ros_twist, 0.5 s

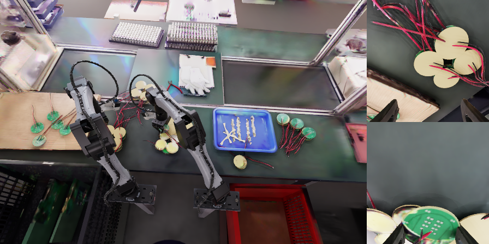R 335 89 33, -16 -4 -99, 93 -33 -14, 59. L 295 377 130, -1 -1 -100, -80 -60 1, 75. Camera -160 -32 964, 50 2 -87, 7 -100 2

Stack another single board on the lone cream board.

right_twist: {linear: {x: -0.152, y: -0.233, z: 0.038}, angular: {x: -0.06, y: -0.12, z: -0.73}}
right_gripper: {position: 0.044}
left_twist: {linear: {x: 0.000, y: 0.000, z: 0.000}, angular: {x: 0.00, y: 0.00, z: 0.00}}
left_gripper: {position: 0.076}
